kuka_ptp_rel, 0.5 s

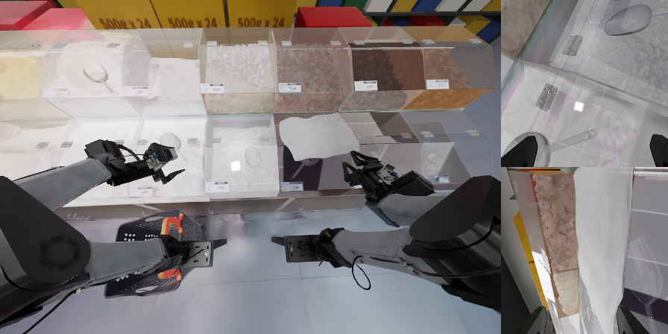R joints -55 92 23 37 -60 63, 295 -397 99, 95 15 -27, -27 -1 -96, 59. L joints 32 91 46 -28 54 99, 319 266 96, 57 -60 -57, -82 -40 -41, 90. Camera 52 -1 570, 43 -3 -90, -4 -100 1

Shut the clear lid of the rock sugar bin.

END
